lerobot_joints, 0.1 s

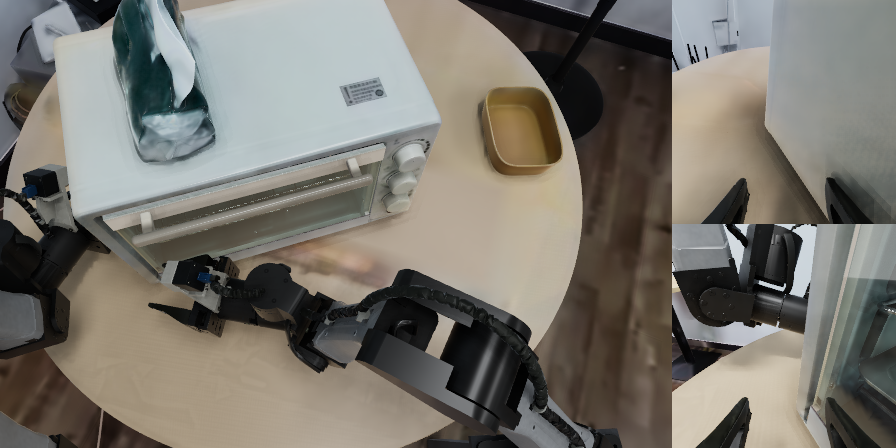R joints 60 134 64 65 -16 -3, 252 214 85, 24 97 -8, 97 -24 3, 54. L joints 15 112 27 69 33 1, 415 330 64, 92 -31 -24, -28 -95 14, 55. Camera 58 -3 730, 40 -4 -92, -5 -100 2
{"right_j1.pos": 59.6, "right_j2.pos": 133.7, "right_j3.pos": 64.4, "right_j4.pos": 64.8, "right_j5.pos": -16.3, "right_j6.pos": -3.0, "right_grip.pos": 58, "left_j1.pos": 15.4, "left_j2.pos": 112.4, "left_j3.pos": 26.9, "left_j4.pos": 69.0, "left_j5.pos": 33.2, "left_j6.pos": 0.7, "left_grip.pos": 60}

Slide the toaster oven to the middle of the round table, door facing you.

{"right_j1.pos": 59.7, "right_j2.pos": 133.3, "right_j3.pos": 62.5, "right_j4.pos": 67.1, "right_j5.pos": -15.8, "right_j6.pos": -3.2, "right_grip.pos": 60, "left_j1.pos": 19.2, "left_j2.pos": 108.9, "left_j3.pos": 22.0, "left_j4.pos": 68.7, "left_j5.pos": 38.9, "left_j6.pos": 1.8, "left_grip.pos": 60}
